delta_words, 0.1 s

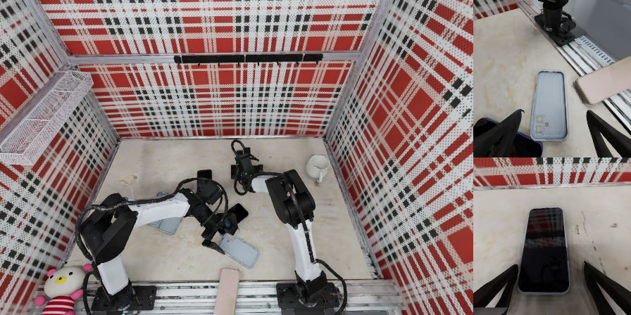R 43 864 645, -1 64 77, 100 0 1, 96. L -26 810 283, 64 66 -41, -53 -1 -85, 96. Camera 881, 0 77 64, 100 0 0

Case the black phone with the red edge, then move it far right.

R left 1 up 1 tipaway 0 open 1 L right 0 tipaway 0 open 1
